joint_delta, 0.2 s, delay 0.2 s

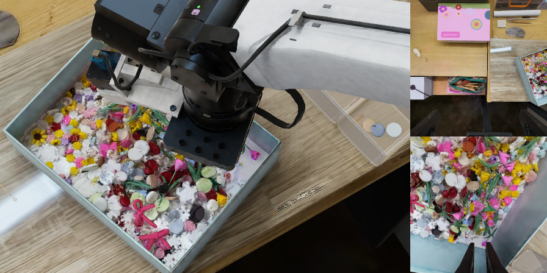R joints 31 104 71 -56 0 -10, 282 -61 58, 2 2 -100, 65 -76 0, 15. L joints 14 77 98 -84 6 11, 273 278 312, 46 2 -89, 2 -100 -1, 95. Camera 58 74 844, 27 -15 -95, -50 -87 0

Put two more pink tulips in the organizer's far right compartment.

R510509484538507516501
